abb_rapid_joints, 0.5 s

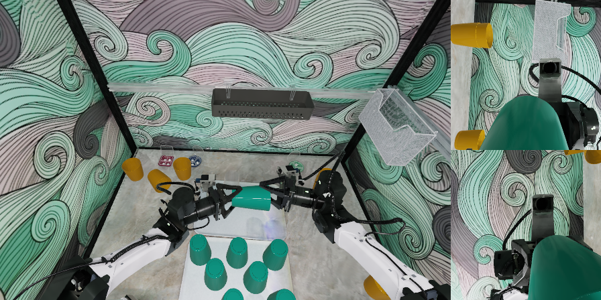R joints 15 81 53 22 -62 89, 323 -63 300, 22 97 -5, -7 -4 -100, 35. L joints -30 81 43 36 32 -90, 319 12 263, 46 -89 -4, 4 -2 100, 64. Camera -46 39 852, 69 3 -72, 5 -100 1
T_ROB_R: MoveAbsJ [15.0,81.4,53.4,21.8,-62.3,88.9], vmax, fine, tool0;
T_ROB_R: g_MoveTo 34.7;
T_ROB_L: MoveAbsJ [-30.4,80.9,42.6,35.5,31.9,-89.7], vmax, fine, tool0;
T_ROB_L: g_MoveTo 63.8;

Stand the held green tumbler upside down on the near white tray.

T_ROB_R: MoveAbsJ [5.9,77.6,53.8,10.1,-69.5,79.9], vmax, fine, tool0;
T_ROB_R: g_MoveTo 35.8;
T_ROB_L: MoveAbsJ [-26.3,71.6,41.4,23.0,36.8,-82.2], vmax, fine, tool0;
T_ROB_L: g_MoveTo 23.3;
